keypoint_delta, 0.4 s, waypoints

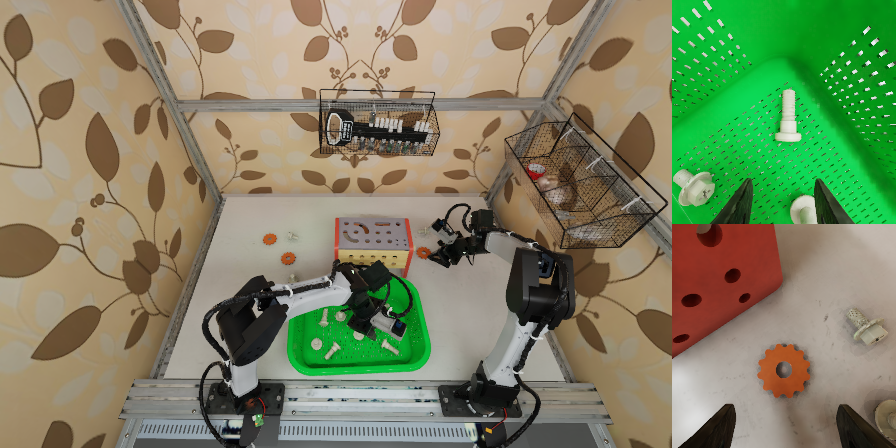R 340 824 551, -50 77 40, 63 0 78, 72. L 104 809 271, 39 89 -24, -55 2 -84, 45. Camera 875, -1 77 63, 100 1 0

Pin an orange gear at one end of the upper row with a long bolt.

R478530515503500504498499498 L516535490501498498497501490
